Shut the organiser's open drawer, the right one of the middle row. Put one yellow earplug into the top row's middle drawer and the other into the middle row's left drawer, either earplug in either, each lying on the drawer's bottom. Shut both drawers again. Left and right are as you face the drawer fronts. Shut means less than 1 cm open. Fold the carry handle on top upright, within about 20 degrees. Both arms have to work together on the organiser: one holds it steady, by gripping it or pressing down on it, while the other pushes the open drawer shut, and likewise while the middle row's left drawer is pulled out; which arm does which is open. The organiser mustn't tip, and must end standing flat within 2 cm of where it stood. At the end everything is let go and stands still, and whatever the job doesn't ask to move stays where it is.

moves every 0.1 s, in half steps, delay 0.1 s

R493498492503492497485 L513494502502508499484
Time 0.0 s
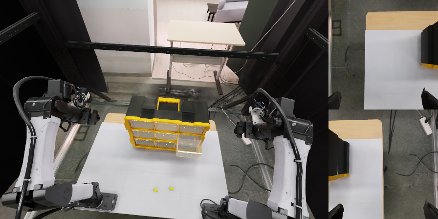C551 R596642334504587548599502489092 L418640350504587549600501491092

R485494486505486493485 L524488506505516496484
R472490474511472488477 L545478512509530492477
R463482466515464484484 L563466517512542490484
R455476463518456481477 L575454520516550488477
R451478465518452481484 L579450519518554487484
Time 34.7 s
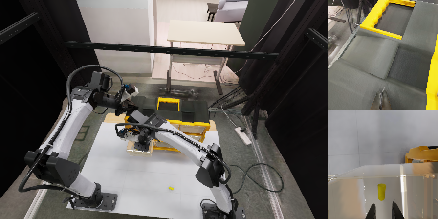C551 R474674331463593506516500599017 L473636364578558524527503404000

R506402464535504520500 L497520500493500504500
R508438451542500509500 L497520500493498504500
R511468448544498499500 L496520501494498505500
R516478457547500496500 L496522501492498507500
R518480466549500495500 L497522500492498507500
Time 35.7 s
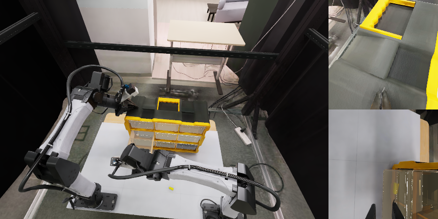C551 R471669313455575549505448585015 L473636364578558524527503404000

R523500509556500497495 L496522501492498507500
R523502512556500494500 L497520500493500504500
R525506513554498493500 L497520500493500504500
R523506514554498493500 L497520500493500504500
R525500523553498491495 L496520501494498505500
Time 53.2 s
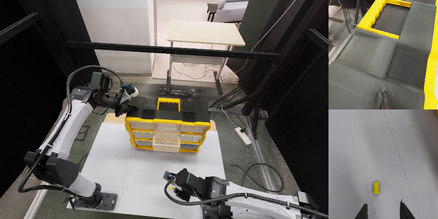C551 R518695293454584529540491591035 L474636362579557522526501404000

R525558468472496492500 L495520510498498507500
R522552468477494491500 L495520510497498505500
R521546469482494492500 L495520510497496505500
R521544472487494491500 L495520510497496505500
R523544475488496489500 L495520510495498507500
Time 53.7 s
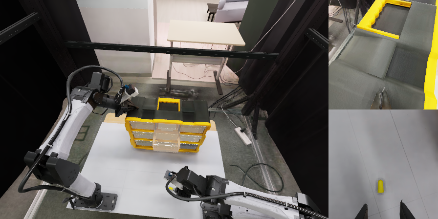C551 R519697292452585523541498591035 L474636362579557522526501404000

R522540476488496489500 L495520510495498507500
R522542476488496489500 L495520510498498507500
R517532480489496491500 L494520511498498507500
R511520485492496494500 L495520510497498505500
R506510492 L495520510495496507500
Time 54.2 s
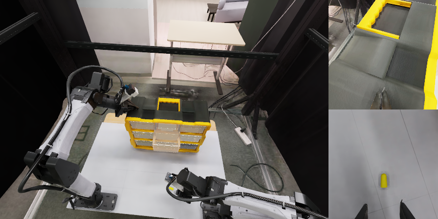C551 R521702290455587519539500592035 L474636362579557522526501404000

R506506495 L495520510495496507500
R504504499 L495520510498498507500
L495520510498498507500
L495520510497498505500
L495520510495498507500
L495520510495498507500
R495514504 L494520511498498507500
R488528508 L495520510497496505500
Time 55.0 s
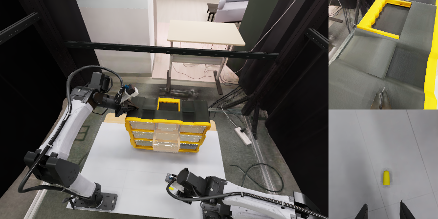C551 R521703289456588517539502592035 L474636362579557522526501404000

R482540510503500500495 L495520510497496505500
R482544510502500499495 L495520510495498507500
R485538507 L495520510495498507500
R488528508 L495520510498498507500
R488520508 L495520510497498505500
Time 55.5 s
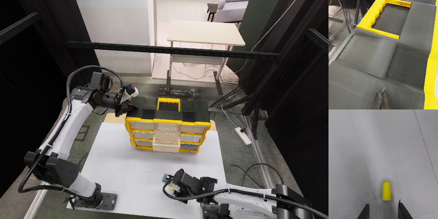C551 R518712290457589517539501592031 L474636362579557522526501404000

R487518506 L495520510495498507500
R490516506 L495520510495496507500
R493514504 L495520510497496505500
R493508504 L495520510497498505500
R493504504 L495520510495498507500
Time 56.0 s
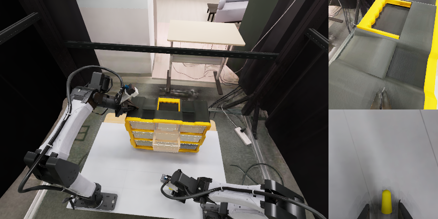C551 R517715291457589517539502592031 L474636362579557522526501404000

R494500502 L495520510495498507500
R495500504 L495520510498498507500
R497500503503500503495 L494520511497498505500
R497500503503500503495 L494520511495496507500
R498500501501500502494 L495520510495496507500
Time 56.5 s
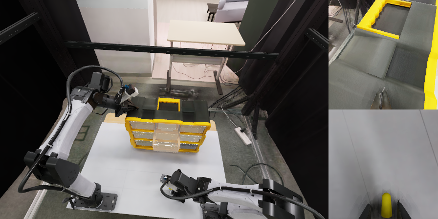C551 R516715291456588517539501592026 L474636362579557522526501404000

R500500500500500500494 L495520510497498505500
R500500500500500500494 L495520510498498507500
R500500500500500500494 L495520510495498507500
R500500500500500500494 L495520510495498507500
R500500500500500500494 L495520510497498505500
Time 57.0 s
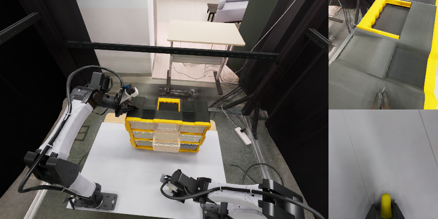C551 R516715292456588517539501592015 L474636362579557522526501404000

R500500500500500500495 L494520511497498505500
R500500500500500500495 L495520510495496507500
R500498500500500500495 L495520510495498507500
R500498500500500500495 L495520510497498505500
L495520510498498507500
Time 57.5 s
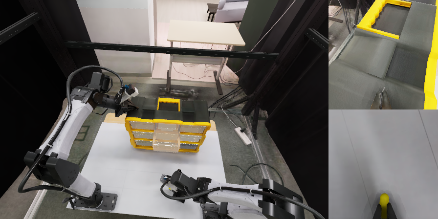C551 R516715292456588517539501592004 L474636362579557522526501404000

L495520510495498507500
L495520510495498507500
R500498500500500500507 L494520511497496505500
R506484498 L495520510497496505500
R513468494 L495520510495498507500
R515436495 L495520510495498507500
R503404500505498509500 L495520510498498507500
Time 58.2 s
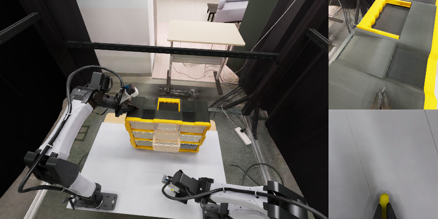C551 R522714289461591515539501592004 L474636362579557522526501404000

R481366511509496516500 L495520510497498505500
R469344519509496519500 L495520510495498507500
R467338520509494519500 L495520510495498507500
R469340519506494519500 L495520510497496505500
R472340516504492517500 L495520510497498505500
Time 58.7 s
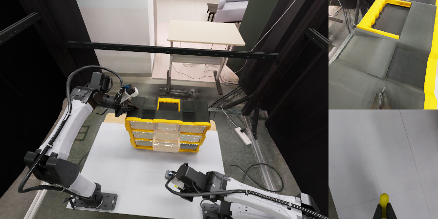C551 R521688290459590516537500593004 L474636362579557522526501404000

R473340515504492517500 L495520510495498507500
R475342517506490516500 L495520510495498507500
R477348520505490515500 L495520510497498505500
R477354538505490515500 L495520510497498505500
R477360556505488515500 L495520510495498507500
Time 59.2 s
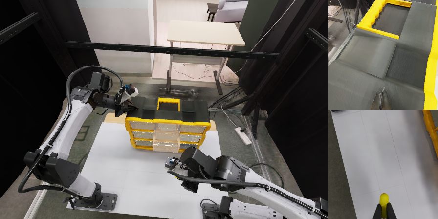C551 R520658294454587516534501594004 L474636362579557522526501404000

R479380579505484515500 L495520510495498507500
R480396594506480516500 L495520510497498505500
R479420589506476516500 L495520510497498505500
R474436578507474515500 L495520510495496507500
R474444568507476515500 L495520510495498507500
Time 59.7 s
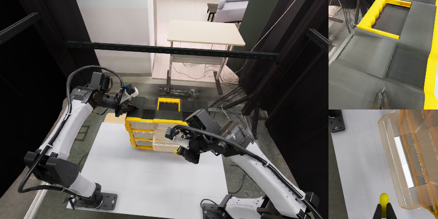C551 R518641314450585514531502595004 L474636362579557522526501404000

R478456545506480513500 L495520510497498505500
R469468535506484513500 L495520510498498507500
R461474528505488512500 L495520510495498507500
R458478531504492510500 L495520510495498507500
R461482528502494509500 L495520510497496505500
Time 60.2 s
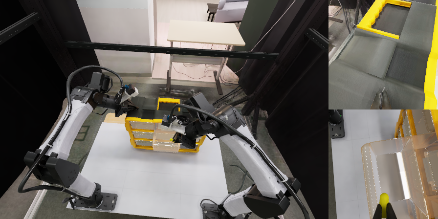C551 R513637322446583512523501597004 L474636362579557522526501404000

R470482520504494507500 L494520511497496505500
R473482515504496507500 L495520510495498507500
R474482512504496507500 L495520510495498507500
R472484511502496509500 L495520510498498507500
R471488509502496509500 L495520510497498505500
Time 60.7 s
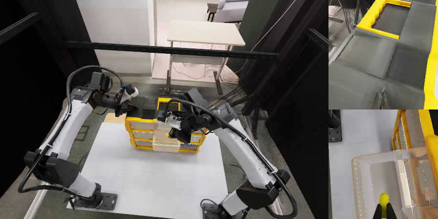C551 R510637326445583512523501597004 L474636362579557522526501404000

R470486508502496509500 L495520510495498507500
R468484506502494509500 L495520510495498507500
R470484505501496507500 L494520511497498505500
R476484502501496507500 L495520510497496505500
R480484499501496507500 L495520510495496507500
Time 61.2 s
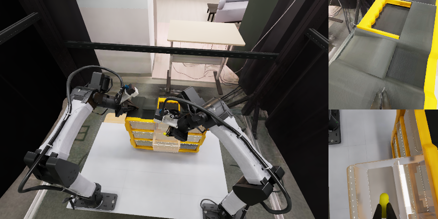C551 R507638328445583512522501598004 L474636362579557522526501404000

R485484497501498507500 L495520510495498507500
R485486497501498507500 L495520510497498505500
R486486496501498507500 L495520510498498507500
R487488498502498506500 L495520510495498507500
R490490498 L495520510495498507500
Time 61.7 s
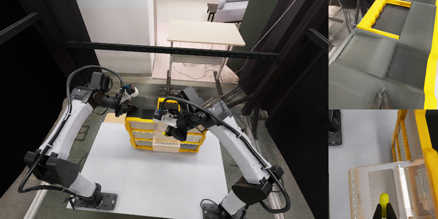C551 R506637328443581512521501598004 L474636362579557522526501404000

R494494500 L495520510497498505500
L495520510497498505500
L495520510495496507500
L495520510495498507500
L495520510497498505500
L495520510498498507500
R500512500498498494500 L495520510495498507500
R500524500498496489500 L495520510495498507500
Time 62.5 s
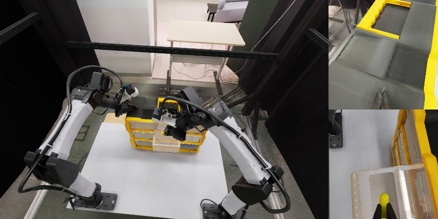C551 R505636328442581512521500598004 L474636362579557522526501404000

R500546500496494480500 L495520510495498507500
R503562503498492473500 L495520510497498505500
R507572505498490467500 L495520510497496505500
R511578506498488464500 L495520510495496507500
R512572505498490467500 L495520510495498507500
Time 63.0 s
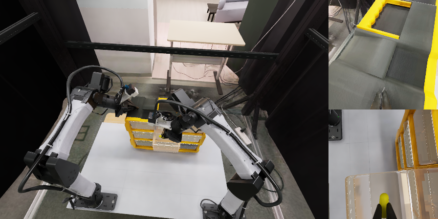C551 R503645328452587506516502599004 L474636362579557522526501404000

R514562504499492472500 L495520510497498505500
R517548501500494476500 L495520510498498507500
R518540500499494480500 L495520510495498507500
R517534498498496483514 L495520510495498507500
R516530500498496486513 L495520510497498505500
